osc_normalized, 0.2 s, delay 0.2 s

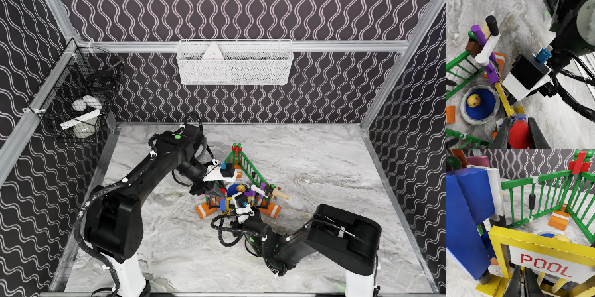R 290 28 72, 85 45 -28, 47 -88 0, 4. L 280 65 185, -20 -68 -71, -96 26 2, 20. Camera -125 56 891, 63 1 -78, 0 -100 -1

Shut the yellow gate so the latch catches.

[-0.045, 0.006, 0.008, 0.014, -0.021, 0.099, 0.97, -0.024, 0.009, -0.003, 0.009, 0.020, -0.011, 0.15]
